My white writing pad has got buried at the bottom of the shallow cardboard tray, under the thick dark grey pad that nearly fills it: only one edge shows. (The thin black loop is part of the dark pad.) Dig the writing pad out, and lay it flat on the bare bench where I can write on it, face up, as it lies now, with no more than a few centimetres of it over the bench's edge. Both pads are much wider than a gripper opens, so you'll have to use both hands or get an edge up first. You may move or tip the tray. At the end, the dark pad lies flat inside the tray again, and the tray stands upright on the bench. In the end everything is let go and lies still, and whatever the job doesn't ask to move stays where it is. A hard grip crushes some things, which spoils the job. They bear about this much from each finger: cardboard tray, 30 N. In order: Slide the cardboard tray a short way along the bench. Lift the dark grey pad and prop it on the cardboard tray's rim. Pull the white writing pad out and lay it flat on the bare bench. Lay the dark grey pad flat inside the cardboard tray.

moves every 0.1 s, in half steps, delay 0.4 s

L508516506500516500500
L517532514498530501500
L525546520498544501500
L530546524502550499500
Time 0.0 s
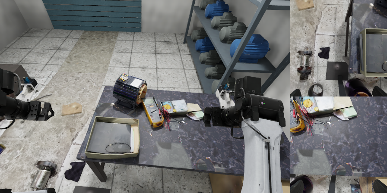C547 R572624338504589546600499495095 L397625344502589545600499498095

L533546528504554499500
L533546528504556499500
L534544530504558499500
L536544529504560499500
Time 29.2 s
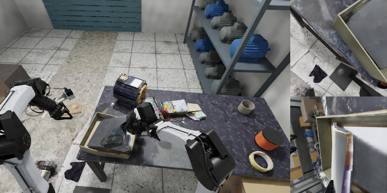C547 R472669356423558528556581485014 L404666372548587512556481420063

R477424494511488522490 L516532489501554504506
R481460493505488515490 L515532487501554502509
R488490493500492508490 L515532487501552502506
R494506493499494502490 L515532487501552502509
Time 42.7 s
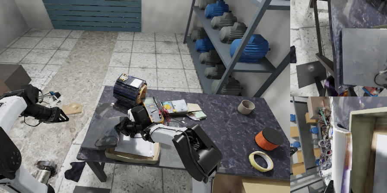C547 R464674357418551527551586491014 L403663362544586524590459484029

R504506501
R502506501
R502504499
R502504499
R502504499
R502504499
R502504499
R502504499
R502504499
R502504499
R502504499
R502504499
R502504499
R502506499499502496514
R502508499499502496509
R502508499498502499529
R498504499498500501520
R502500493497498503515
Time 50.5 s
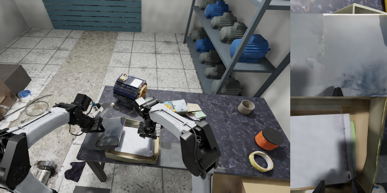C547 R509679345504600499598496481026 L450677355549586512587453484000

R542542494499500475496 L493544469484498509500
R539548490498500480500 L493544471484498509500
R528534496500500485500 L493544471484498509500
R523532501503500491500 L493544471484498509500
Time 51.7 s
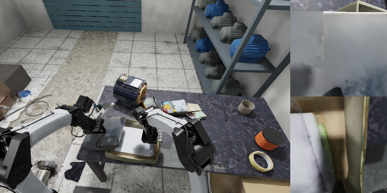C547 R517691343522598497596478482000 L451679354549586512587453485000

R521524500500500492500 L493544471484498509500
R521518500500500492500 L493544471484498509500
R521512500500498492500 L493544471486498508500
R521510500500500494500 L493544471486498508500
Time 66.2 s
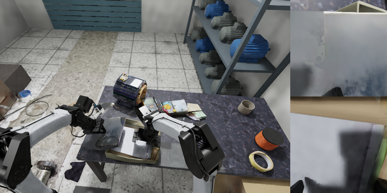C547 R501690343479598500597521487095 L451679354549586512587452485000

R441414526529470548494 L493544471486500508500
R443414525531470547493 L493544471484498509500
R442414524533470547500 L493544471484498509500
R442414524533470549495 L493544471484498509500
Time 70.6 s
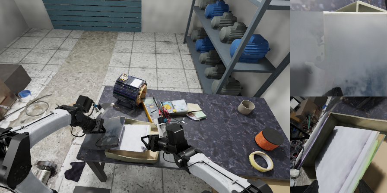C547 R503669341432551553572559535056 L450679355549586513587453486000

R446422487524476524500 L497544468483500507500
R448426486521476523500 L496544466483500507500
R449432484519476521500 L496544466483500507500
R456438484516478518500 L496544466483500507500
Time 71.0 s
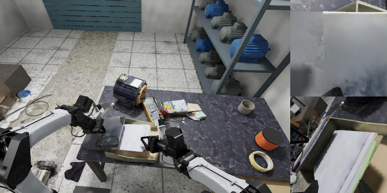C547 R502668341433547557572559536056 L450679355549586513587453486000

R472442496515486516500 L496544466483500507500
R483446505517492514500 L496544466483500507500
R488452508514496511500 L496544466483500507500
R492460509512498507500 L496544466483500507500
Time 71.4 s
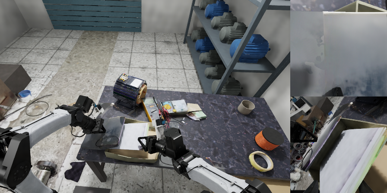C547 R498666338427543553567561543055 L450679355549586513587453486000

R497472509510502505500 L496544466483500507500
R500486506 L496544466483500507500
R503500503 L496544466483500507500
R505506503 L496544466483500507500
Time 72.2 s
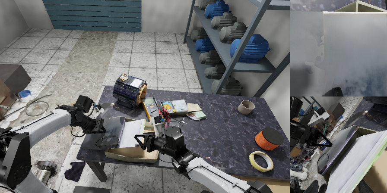C547 R495658339421533552560562551055 L450679355549586513587453486000

R504508499 L496544466483500507500
R504506499 L496544466483500507500
R502506499 L496544466483500507500
R501506498 L496544466483500507500
R501508498 L496544466483500507500
R501506498 L496544466483500507500
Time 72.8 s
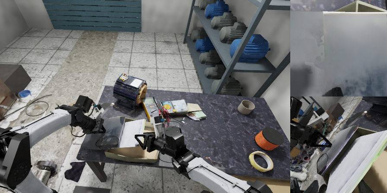C547 R495658339422534553561562550055 L450679355549586513587453486000

R501506498 L496544466483500507500
L496544466483500507500
L496544466483500507500
R498502507485504500495 L496544466483500507500
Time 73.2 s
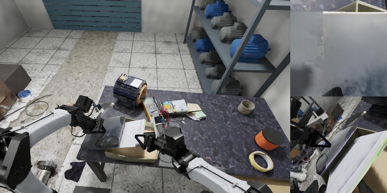C547 R495659339422534553561562550055 L450679355549586513587453486000

R494504514472510504495 L496544466483500507500
R492506521462516505495 L496544466483500507500
R490506528456518505500 L496544466483500507500
R492512523453520504494 L496544466483500507500
R496518520451522504495 L496544466483500507500
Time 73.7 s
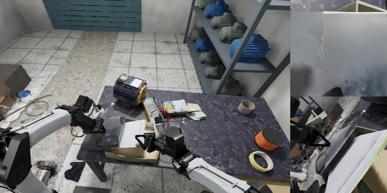C547 R495659339423536553561564546051 L450679355549586513587453486000

R498522513449524505491 L496544466483500507500
R499524511449526505493 L496544466483500507500
R501522510449526505490 L496544466483500507500
R501520510451526504493 L496544466483500507500
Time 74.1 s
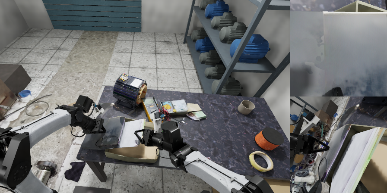C547 R494659343426543552562574527044 L450679355549586513587453486000

R504522507461520501475 L496544466483500507500
R509526503470516497479 L496544466483500507500
R508524500480510496489 L496544466483500507500
R507518502484508494490 L496544466483500507500
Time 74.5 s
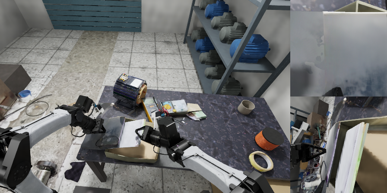C547 R494660345431552550561579503032 L450679355549586513587453486000

R506514505488506495490 L496544466483500507500
R502508506493504496500 L496544466483500507500
R499504504493502498500 L496544466483500507500
R497504505493502498500 L496544466483500507500
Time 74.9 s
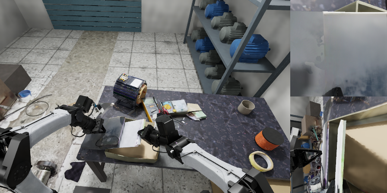C547 R495663344434558548561578490005 L450679355549586513587453486000

R497504505493502498497 L496544466483500507500
R499504504495500497497 L496544466483500507500
R499504504 L496544466483500507500
R499504504 L496544466483500507500
R499506502 L496544466483500507500
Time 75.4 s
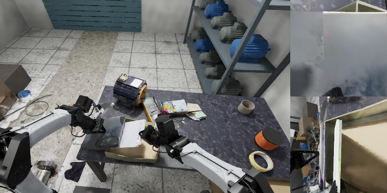C547 R496664344435559548562578488004 L450679355549586513587453486000

R501506502 L496544466483500507500
R501508502 L496544466483500507500
R501508502 L496544466483500507500
R520498498 L496544466483500507500
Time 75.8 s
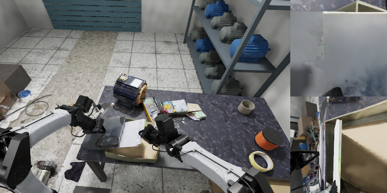C547 R495663345436560548563577488004 L450679355549586513587453486000

R540490494 L496544466483500507500
R557482487 L486518475488500508500
R565474481 L475492485492500507500
R546476478 L475488487492500507500
R541474475502492501497 L468464497497500505500
R544472474504490505497 L465438515506498505500
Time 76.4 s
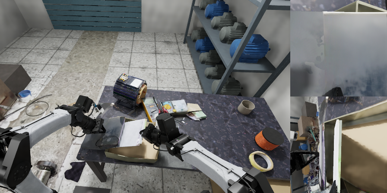C547 R500663346437561548562577484004 L450679355549586513587453486000

R545468476506492507497 L465430521509498503500
R552458472509492510497 L456424515512498505514
R556458464508490512497 L449422503512498507508
R554464465506490513497 L449426498513498509505
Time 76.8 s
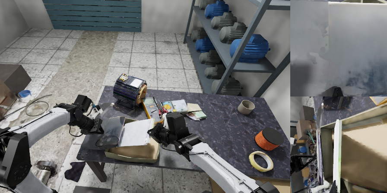C547 R508660344438562548562576481004 L447676354547588509588454487000

R552468464506490513497 L441428491514496512514
R545470462506488513497 L432432483516494518517
R547464461508488514497 L420434476515492521510
R550458464511490516497 L415432475517492522519
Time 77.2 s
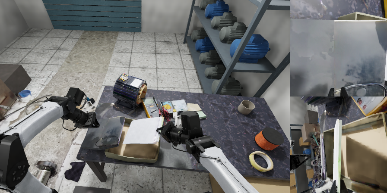C547 R520654344437557553557580481004 L441666357545588515589456487007

R545452463511490517497 L415432475518492524518
R544448466513488517497 L417436473516492525509
R520454469514486512497 L442454480512494519500
R498466473513484509497 L440454480512494519518
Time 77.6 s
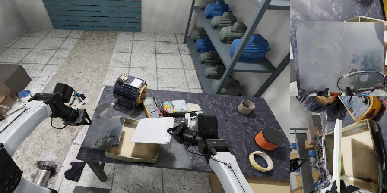C547 R532650341436553555550584478004 L429656354537590523593465488037

R480478477511482507497 L435450478513494521518
R482482482510486505497 L420438478515490523510
R485482486509488503497 L440446482514492519500
R488482487509490503497 L442448480514494519518
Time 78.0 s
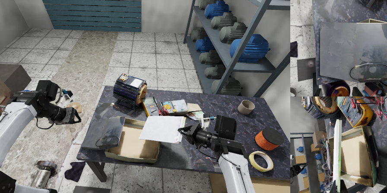C547 R539647339434549557546586479004 L421650352530591528595473489049

R491482490509492503497 L438450475512494519518
R494486493507494502497 L426444474513492521510
R497492497 L442448480514494519500
L453454481513496517518
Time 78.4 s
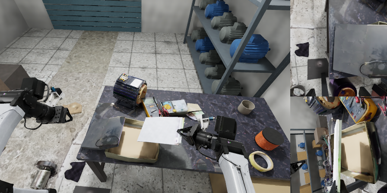C547 R537646337431548555545587481004 L412643350521592534598481491067

L459462481511496516518
L457464483510496514510
L462462486510496514500
L469466488510496512500
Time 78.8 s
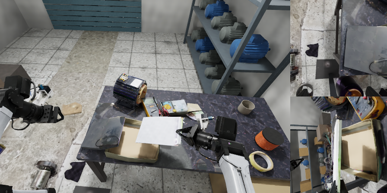C547 R536644336429545554545588486004 L403638347513591538599488494085

L474468489510498512500
L476470488509496510500
L478470490509496510500
L478470490509496510500
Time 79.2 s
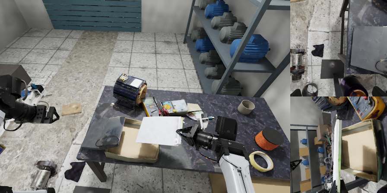C547 R536644336429545554545588486004 L397635346508591540600493496094

L478470490509496510500
L481474491509496508500
L488478493509498508500
L492480494508498506500
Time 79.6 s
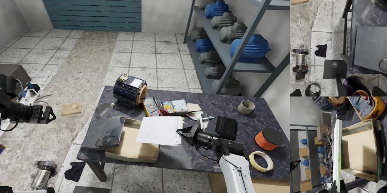C547 R536644336429545554545588486004 L395633345506591541600495496094

L493480496508498506500
L493482496508498506500
L493482496508498506500
L493484496507498504500
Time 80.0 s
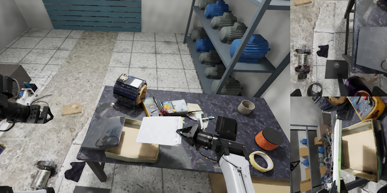C547 R536644336429545554545588486004 L393632345505591542600496497094

L494488500505498503500
L497494503
L497498505
L499500504
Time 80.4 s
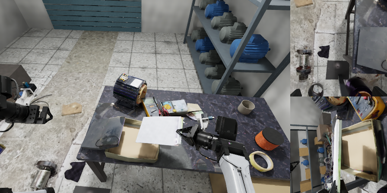C547 R536644336429545554545588486004 L393630344503590544600498497094

L499500504
L499502504
hold
hold
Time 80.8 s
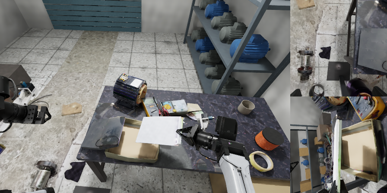C547 R536644336429545554545588486004 L392629344502589545600499497094

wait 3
R530502502500504500497
R559504501501508502497
R579506499502510501497
R550504491
R542502485506496505497
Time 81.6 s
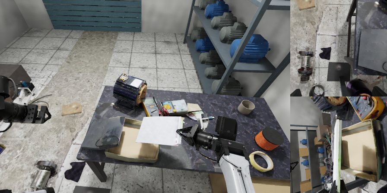C547 R538644337430545555545588484004 L392629344502589545600499497094

R546500486508496506497
R564498489509500508497
R543498489508496506497
R536498489509494508497
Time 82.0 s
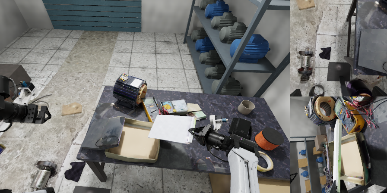C547 R553646338437547562544587478004 L392630344502589545600499497094

R540498488509496508497
R560498490509502510497
R539498492509500508497
R536504494508498506497
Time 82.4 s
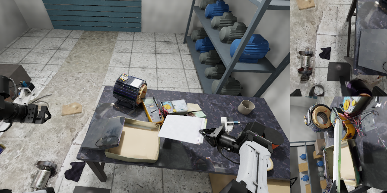C547 R564648338439547564543587477004 L392630344502589545600499497094

R538510495506498507497
R548514498504500507497
R552526499504502505497
R548532500
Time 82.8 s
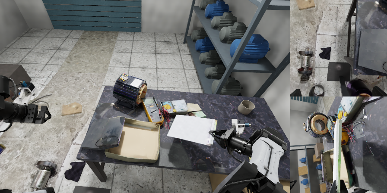C547 R576650338442547567543587476004 L392630344502589545600499497094

R544534499503500503497
R544544499501500502497
R543550498500500500497
R529540500
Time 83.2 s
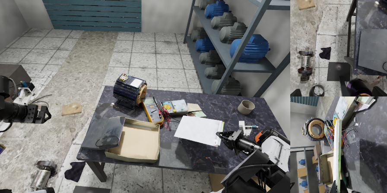C547 R586654339444546569542587475004 L392630344502589545600499497094

R518544499
R506544498502498499497
R503552495500498500514
R498562492
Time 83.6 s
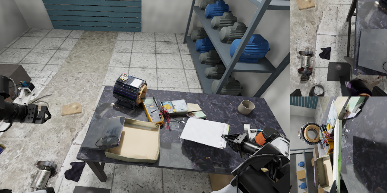C547 R595662339446547570541587474004 L392630344502589545600499497094

R495556489496498501520
R493548490493498498510
R498556486490498488511
R503570482485498484506
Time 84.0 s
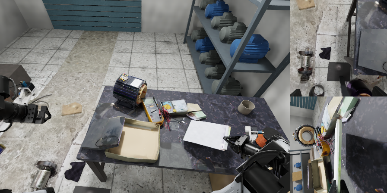C547 R598667340447547571544586475017 L392630344502589545600499497094

R504584480481498479505
R508586479478500475500
R508586479477500473500
R509582481477500471500
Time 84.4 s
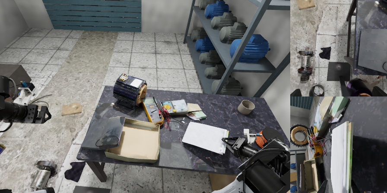C547 R600674339450553569550582473032 L392630344502589545600499497094

R516562478476500470500
R520546477478500469500
R527528473480500468500
R528518469481500470500
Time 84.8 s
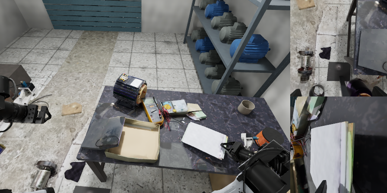C547 R604687336461567563562570465033 L392630344502589545600499497094

R526492467487500477507
R520472469493500483507
R519444471502502491506
R514422477506502498500
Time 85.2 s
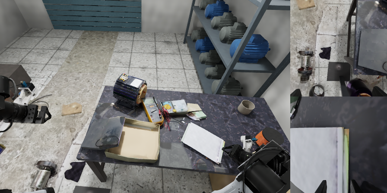C547 R609691334471576558571557459033 L392630344502589545600499497094

R499442482
R481468487502496508500
R466492491501494510500
R467496493501494510500
